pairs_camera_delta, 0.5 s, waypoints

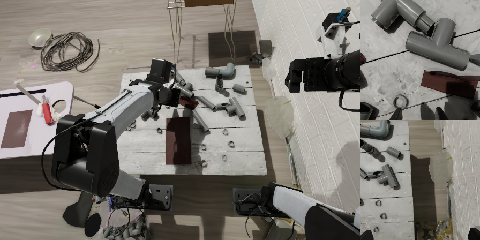R 310 -94 436, 11 -6 99, 99 1 -11, 95. L -32 -90 731, 23 -5 97, 95 21 -21, 35. Camera 700, -11 -40 -91

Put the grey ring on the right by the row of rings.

R: position x=+0 y=+0 z=+0 | L: position x=-30 y=+34 z=+22 rotation rx=+1.4 ry=-1.0 rz=-3.7 grip=-1
